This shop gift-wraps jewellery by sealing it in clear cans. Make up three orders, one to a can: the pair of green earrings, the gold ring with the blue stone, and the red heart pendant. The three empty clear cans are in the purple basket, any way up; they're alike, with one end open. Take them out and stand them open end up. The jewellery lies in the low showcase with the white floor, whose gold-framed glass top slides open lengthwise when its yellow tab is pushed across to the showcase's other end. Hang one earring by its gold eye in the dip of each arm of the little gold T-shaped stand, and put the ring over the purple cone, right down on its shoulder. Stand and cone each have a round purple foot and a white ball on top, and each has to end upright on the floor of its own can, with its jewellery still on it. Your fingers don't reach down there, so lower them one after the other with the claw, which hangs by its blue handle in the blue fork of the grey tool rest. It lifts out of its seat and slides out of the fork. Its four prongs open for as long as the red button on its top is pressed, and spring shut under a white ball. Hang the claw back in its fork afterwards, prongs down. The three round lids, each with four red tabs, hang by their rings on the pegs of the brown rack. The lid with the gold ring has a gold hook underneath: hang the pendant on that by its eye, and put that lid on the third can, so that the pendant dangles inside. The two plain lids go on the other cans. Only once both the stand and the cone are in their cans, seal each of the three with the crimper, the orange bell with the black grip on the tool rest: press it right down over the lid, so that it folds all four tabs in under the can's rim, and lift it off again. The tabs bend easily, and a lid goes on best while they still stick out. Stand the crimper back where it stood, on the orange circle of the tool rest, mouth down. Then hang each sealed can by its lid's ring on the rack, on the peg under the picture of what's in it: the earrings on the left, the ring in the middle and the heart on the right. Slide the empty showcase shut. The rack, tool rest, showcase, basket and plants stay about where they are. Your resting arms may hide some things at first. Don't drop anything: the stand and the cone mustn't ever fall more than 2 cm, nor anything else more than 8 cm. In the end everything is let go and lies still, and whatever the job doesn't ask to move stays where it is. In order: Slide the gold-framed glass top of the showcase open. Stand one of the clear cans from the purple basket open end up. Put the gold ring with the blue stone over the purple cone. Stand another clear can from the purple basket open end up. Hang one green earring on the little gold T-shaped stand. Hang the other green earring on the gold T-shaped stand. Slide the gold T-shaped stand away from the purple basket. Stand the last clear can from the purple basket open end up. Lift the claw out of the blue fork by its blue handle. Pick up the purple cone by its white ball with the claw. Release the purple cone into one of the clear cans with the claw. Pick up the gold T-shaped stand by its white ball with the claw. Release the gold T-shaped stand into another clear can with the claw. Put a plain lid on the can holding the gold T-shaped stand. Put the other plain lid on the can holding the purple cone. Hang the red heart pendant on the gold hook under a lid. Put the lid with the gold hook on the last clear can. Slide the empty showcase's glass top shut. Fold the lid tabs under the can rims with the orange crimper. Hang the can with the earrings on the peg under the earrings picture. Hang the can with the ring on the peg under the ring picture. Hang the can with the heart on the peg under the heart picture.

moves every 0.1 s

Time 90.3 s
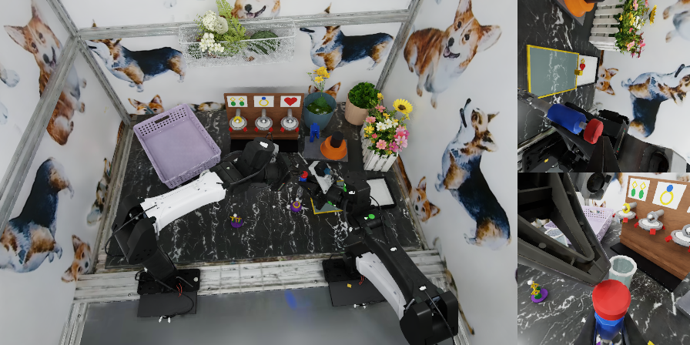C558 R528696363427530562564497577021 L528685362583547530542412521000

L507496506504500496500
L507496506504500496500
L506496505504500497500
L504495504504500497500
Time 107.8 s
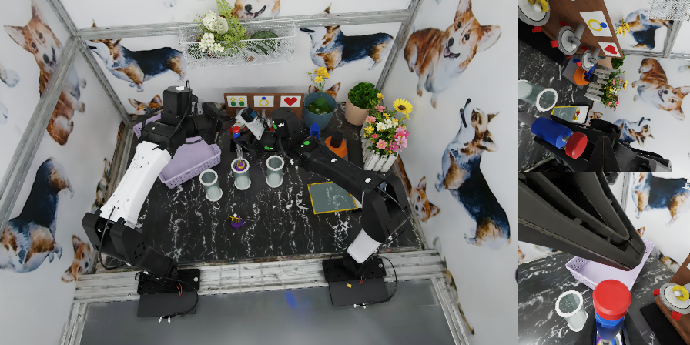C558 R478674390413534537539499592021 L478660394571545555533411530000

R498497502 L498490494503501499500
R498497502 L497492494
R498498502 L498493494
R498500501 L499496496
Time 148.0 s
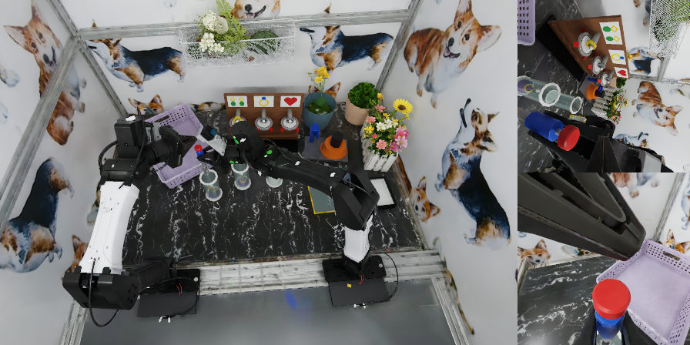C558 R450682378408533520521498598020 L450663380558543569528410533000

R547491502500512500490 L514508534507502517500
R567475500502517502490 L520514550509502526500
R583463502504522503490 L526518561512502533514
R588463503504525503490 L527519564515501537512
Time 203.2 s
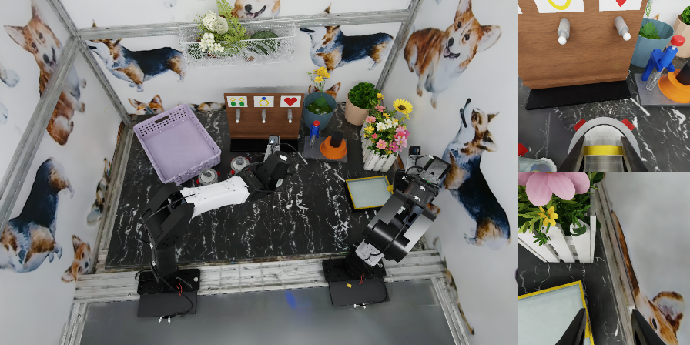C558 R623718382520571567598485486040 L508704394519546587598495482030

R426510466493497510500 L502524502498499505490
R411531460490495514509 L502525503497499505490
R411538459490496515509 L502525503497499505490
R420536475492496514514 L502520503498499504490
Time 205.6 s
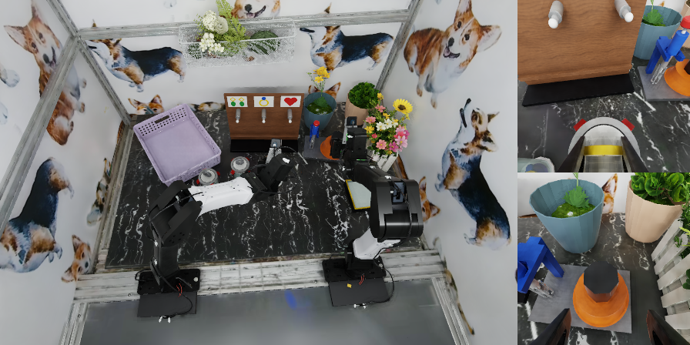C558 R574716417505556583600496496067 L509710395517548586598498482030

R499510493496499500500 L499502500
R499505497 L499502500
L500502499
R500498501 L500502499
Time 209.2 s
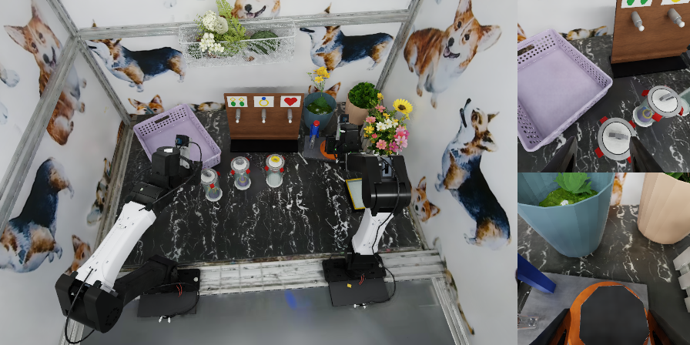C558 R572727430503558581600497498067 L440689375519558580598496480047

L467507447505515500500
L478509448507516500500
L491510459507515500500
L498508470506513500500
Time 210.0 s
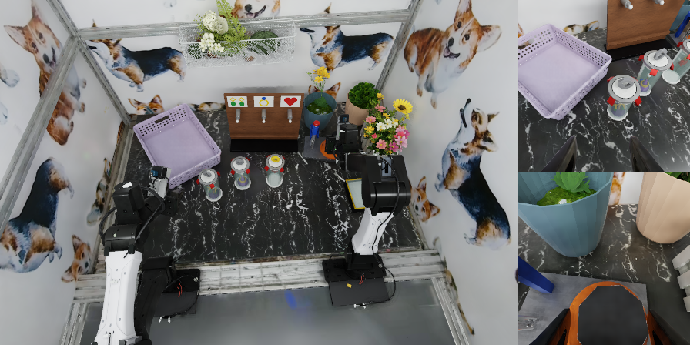C558 R573727430504558581600496498067 L430692357529553580594497467047

L503496501505503500500
L502496501505502500500
L501495501504502500500
L501494503504501500500
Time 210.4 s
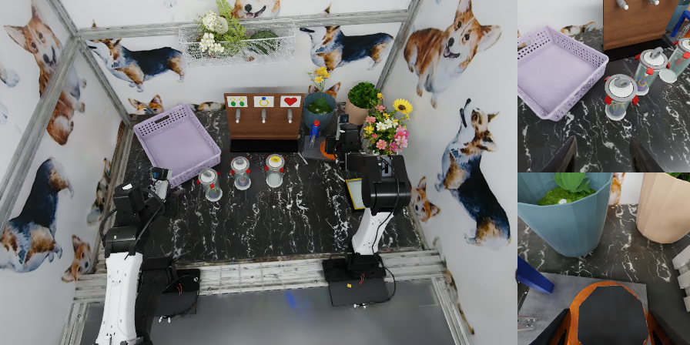C558 R573727430504558581600496498067 L431692356531552580594497465047

L500495503503500500500
L500496502
L500498501
hold
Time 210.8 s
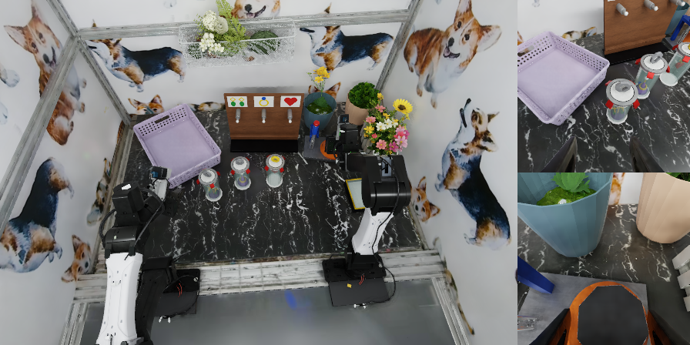C558 R573727430504558581600497497067 L431691357531550581594498465047

hold
hold
hold
R500500500500499500460
R500500500500500500460
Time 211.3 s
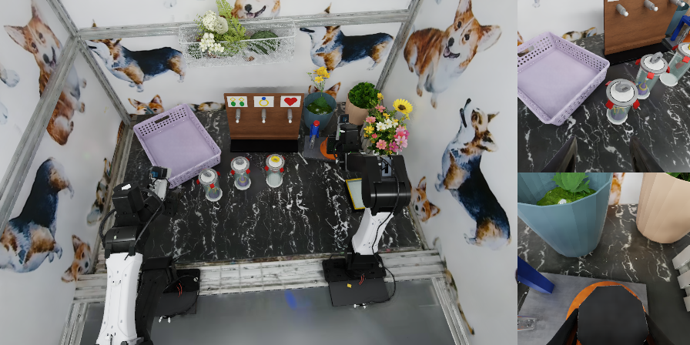C558 R573727430504558581600496497047 L431691357531550581594498465047

R500500500500500500460
R500500500500499501460
R500500500500499500460
R500500500500499500460
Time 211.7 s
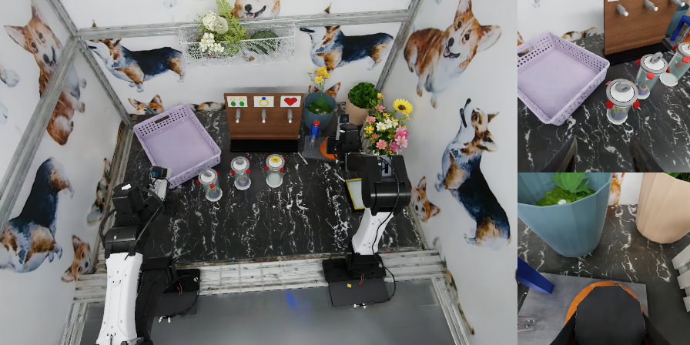C558 R573727430504558581600496497046 L431691357531550581594498465047

R500497500
R501494500
R499484494
R498474488
R495457473
R493442463
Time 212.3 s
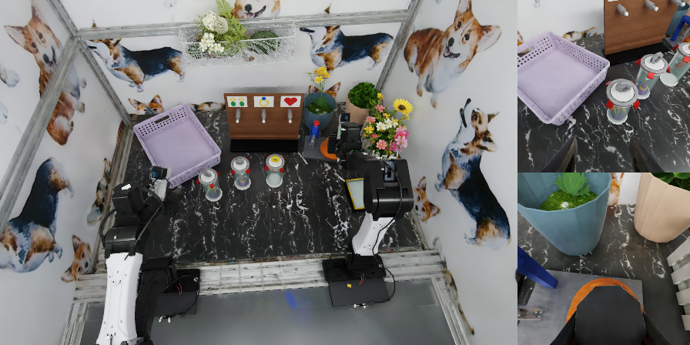C558 R572721427504559581600496497046 L431691357531550581594499465047

R490437452
R487445444499499501490
R481460438496496501490
R476470434494494500490
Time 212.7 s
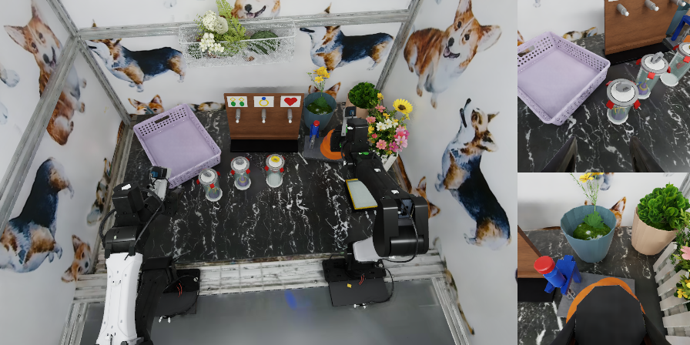C558 R567698412500553585600497501046 L431691357531550581594499465047

R464471441493489500490
R456467449493485499490
R446465466494482499490
R439459478496480499490
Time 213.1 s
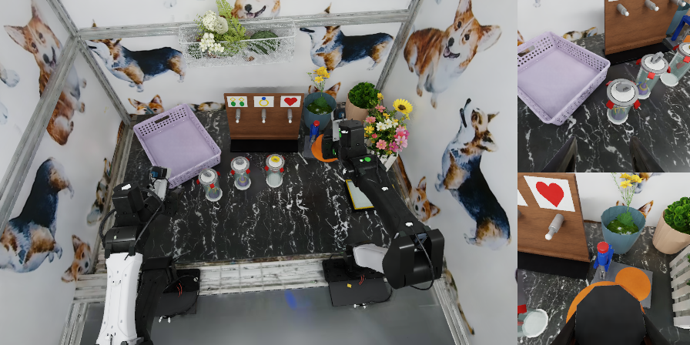C558 R551686399486556582598497519046 L431691357531550581594499465047

R433463488497479499490
R430471494497479499490
R427484497496480498490
R426489496497480498490
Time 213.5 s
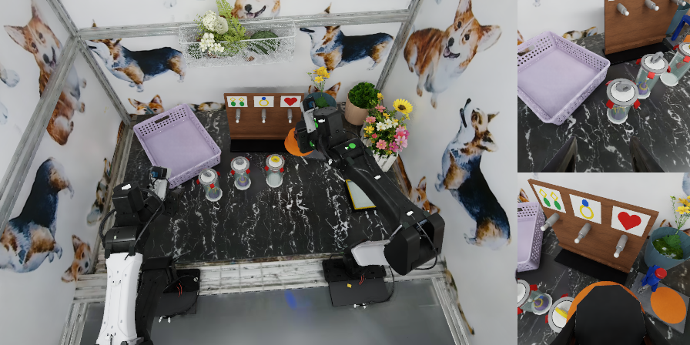C558 R526676398467558575591497542046 L431691357531550581594498465047

R425491495499480499490
R425490495500481500490
R424492492501482500490
R422494490502482500490
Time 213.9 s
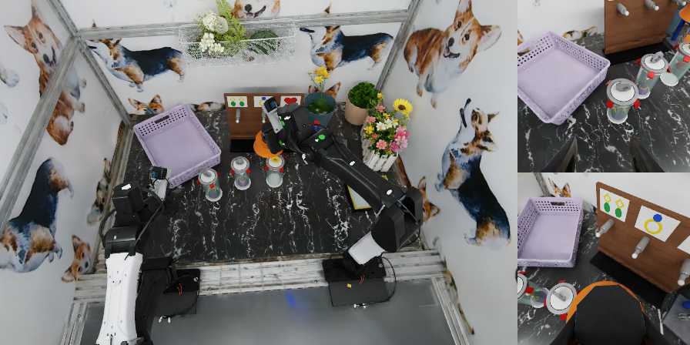C558 R499676396453560565580498560046 L431691357531550581594498465047

R423498485502482500490
R424499485503483501490
R425499482503483502490
R425498480504484503490
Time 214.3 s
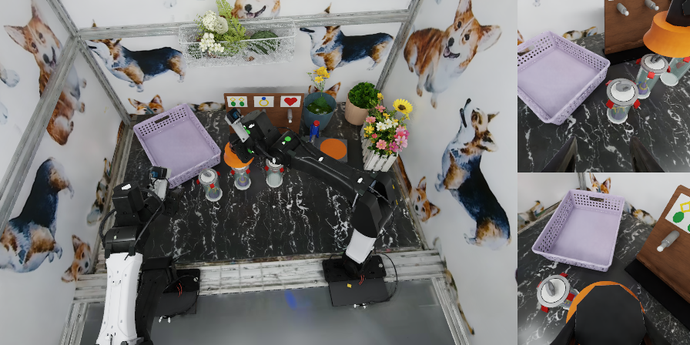C558 R474681389443562553567498575046 L431691357531550581594498465047

R427498477504484504490
R429498475504485504490
R445496480504488504490
R459494485504491504490
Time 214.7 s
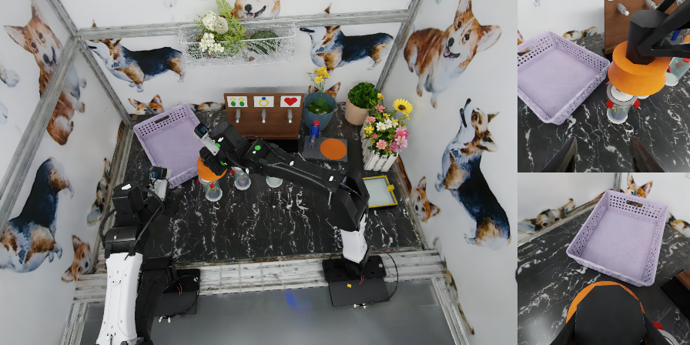C558 R452685380435562544554498584046 L431691357531550581594498465047

R479490493504495504490
R490486499504498504490
R496484502504499504490
R496484502504499504490
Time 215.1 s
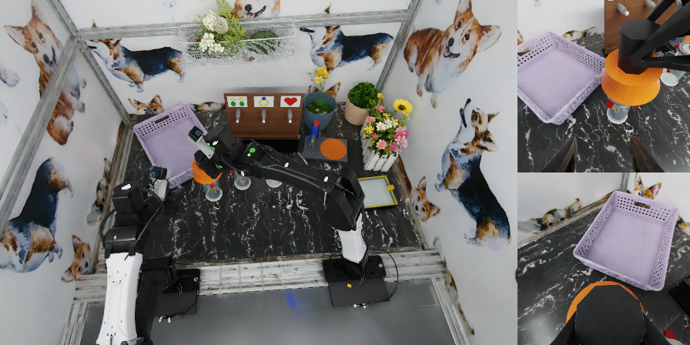C558 R450686379434562543553498585046 L431691357531550581594498465047

R496485501504499504490
R496485501504499503490
R497487501503499503490
R498489500502499502490
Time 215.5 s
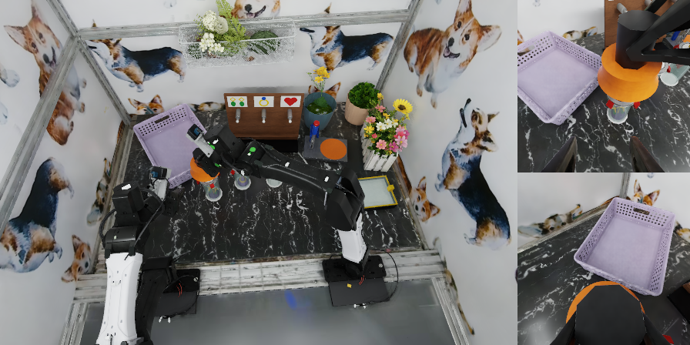C558 R449683379432559544552497585046 L431691357531550581594498465047

R499495499
R500498499
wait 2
R501502499
R502505499
R503513499
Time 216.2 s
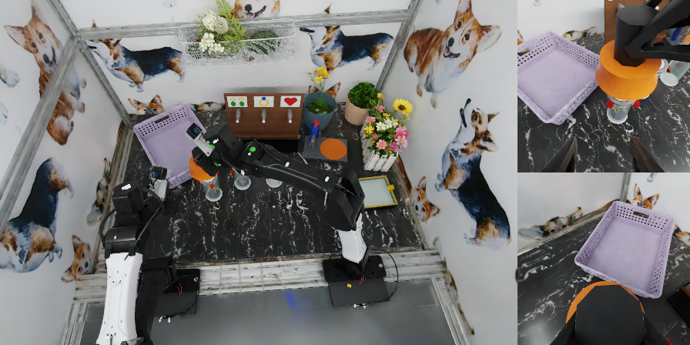C558 R448683379431558544552497585046 L431691357531550581594498465047

R503523499
R504532499
R504531499
R503526500
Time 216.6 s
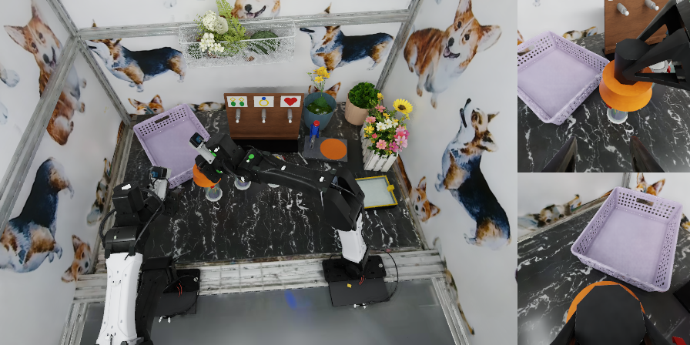C558 R449694379433561543552497586046 L431691357531550581594498465047

R502522500502500503490
R501517501502500503490
R501513501502500503490
R501510501501500503490
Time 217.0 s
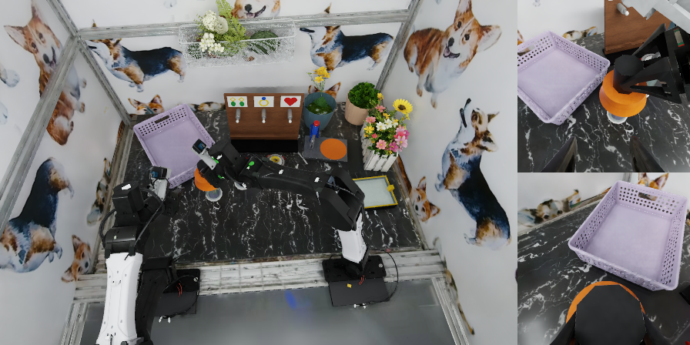C558 R449700379432559543552497586046 L431691357531550581594498465047

R502513501
R502514500
R503515500
R503516500
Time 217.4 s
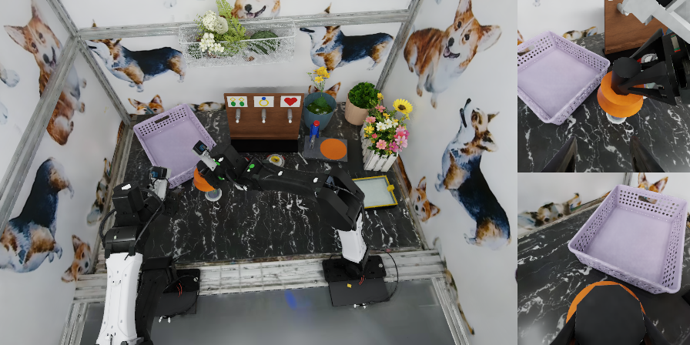C558 R448701379430557544552497586046 L431691357531550581594498465047

R504517500
R505516499
R505516499
R505516499498501497490
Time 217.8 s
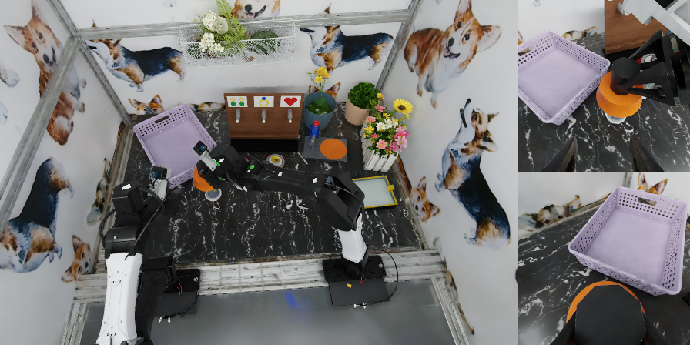C558 R448701379430556544552497586046 L431691357531550581594498465047

R505516499498501497490
R505516499498501497490
R505516499498500497490
R505514499498500497490
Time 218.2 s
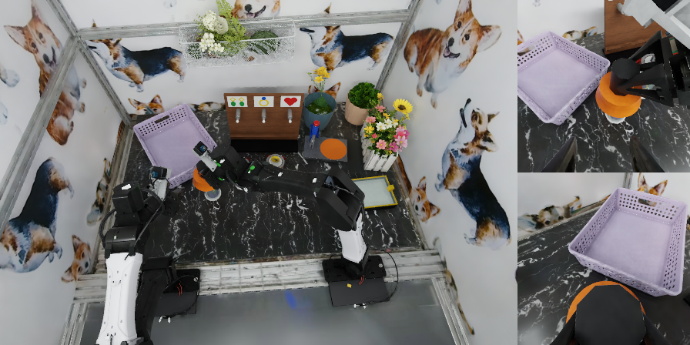C558 R448701379429555545552497586046 L431691357531550581594498465047

R505514498497500496490
R506513498497500496490
R506513498497500496490
R505513497497500496490
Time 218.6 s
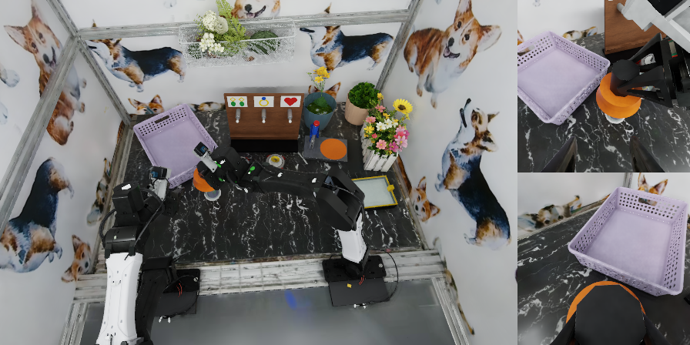C558 R448702379429555545552497586046 L431691357531550581594498465047

R504510497498500496490
R504509497498500496490
R504509498498500497490
R504509498498500497490
R504509498498500497490
R504509497498500497490
R503509498498500497490
R503507498498500497490
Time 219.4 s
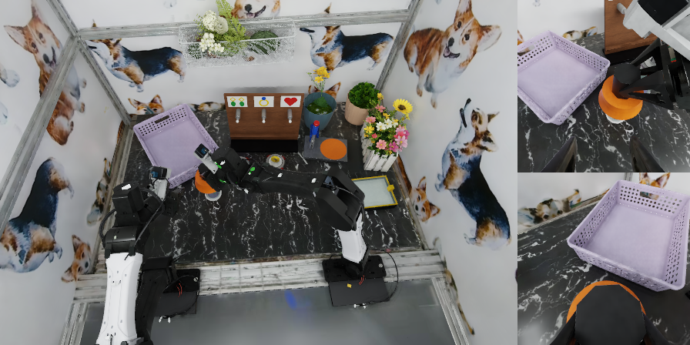C558 R449704379430557544551497586045 L431691357531550581594498465047

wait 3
R498496501501500501490
R497492502502500503490
R495489503503500504490
R495486504503500505490
R495487504503500505490
R495487504503500505490
R494487503503500505490
R494487503503500505490
R495487503503500505490
R495487503503500505490
R495487503503500505490
R495487503503500505490
R495484503502500504490
R495481502502500503490
R495475502501500502490
R496470501500500500490
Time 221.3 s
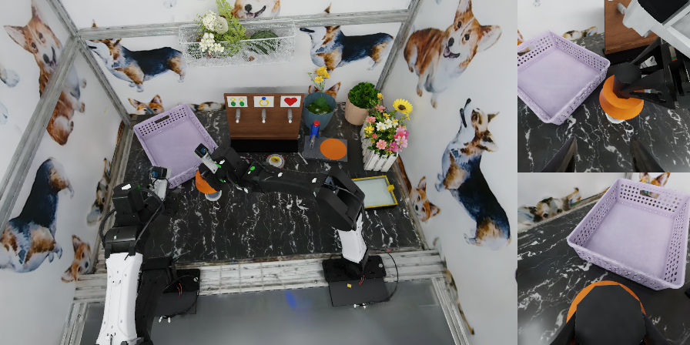C558 R449704378431559543551497586045 L431691357531550581594498465047

R496461502
R497456501501500501490
R499451501
R500446500
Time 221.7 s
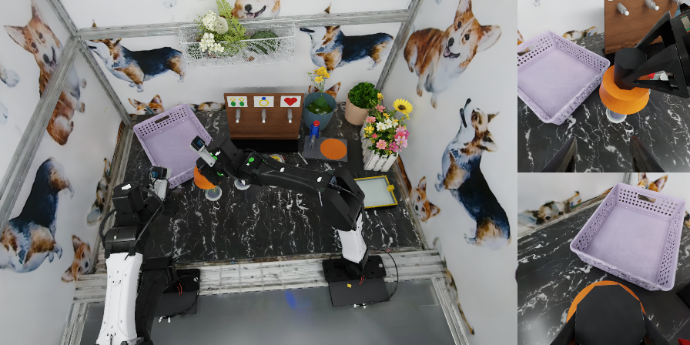C558 R449695379433561543551497586045 L431691357531550581594498465047

R500447500502500503490
R500453500502500503490
R501467500502500503490
R500477500502500503490
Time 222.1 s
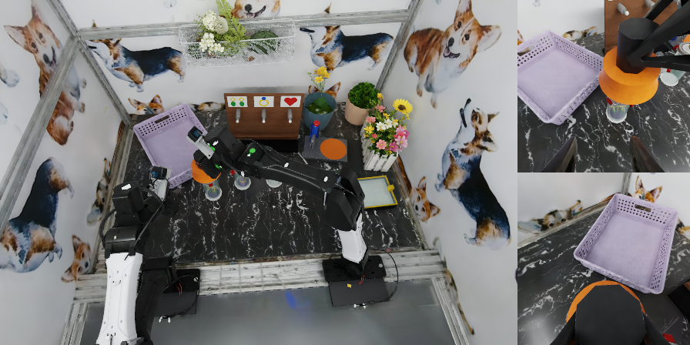C558 R449686379433561542551497586045 L431691357531550581594498465047

R499482501502500503490
R497480501502500504490
R496478502503500505490
R495476503504500506490
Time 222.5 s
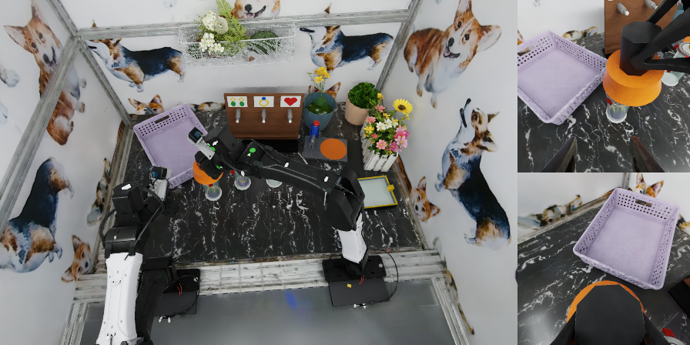C558 R450686378434563542551496586045 L431691357531550581594498465047

R495478503504500506490
R496483502503500505490
R497486502502500504490
R497488501502500504490
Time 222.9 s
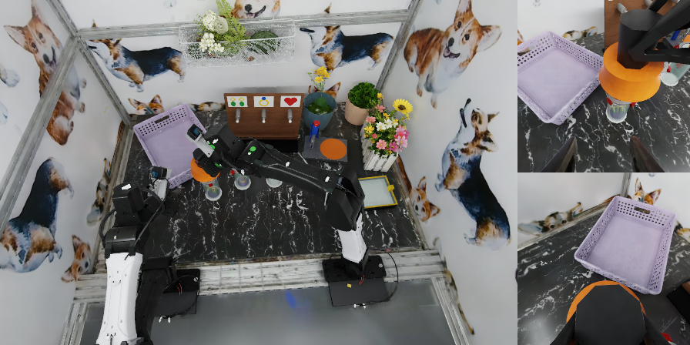C558 R449683379433560543551497586045 L431691357531550581594498465047

R498491501502500503490
R499496500
R501498499
hold
